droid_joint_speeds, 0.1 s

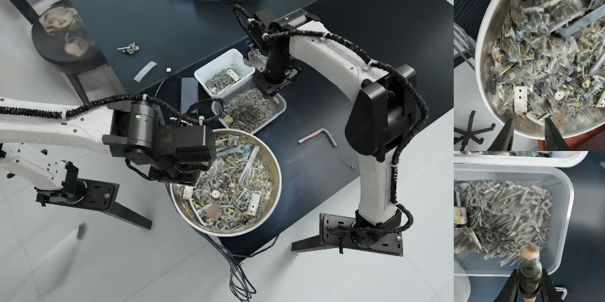R joints 40 125 112 -73 1 -8, 339 -101 106, 6 4 -100, 74 -67 2, 22. L joints -81 91 75 -64 0 -79, 52 69 149, 3 -18 -98, -3 -98 18, 32. Camera -118 -46 770, 37 5 -93, 14 -99 0

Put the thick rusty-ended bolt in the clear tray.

[0.00, 0.00, 0.04, -0.01, 0.00, 0.00, 1.00, -0.01, 0.01, 0.01, -0.01, 0.00, 0.00, 0.65]
